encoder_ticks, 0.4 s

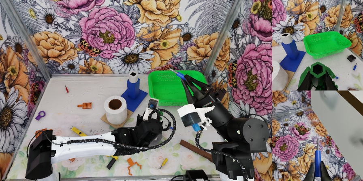R joints 2 37 65 4 -37 -53, 171 -196 547, 66 62 42, -10 -48 87, 11. L joints -75 103 83 -4 -52 -20, 252 -138 271, 90 -35 -25, -36 -93 1, 22. Camera -145 -50 876, 65 -1 -76, -2 -100 0
2069,2469,2782,2093,1632,1445,11,1192,3220,2994,2001,1455,1822,22

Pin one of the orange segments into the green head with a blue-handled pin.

2069,2469,2782,2093,1632,1445,0,1192,3225,2992,2003,1457,1828,0
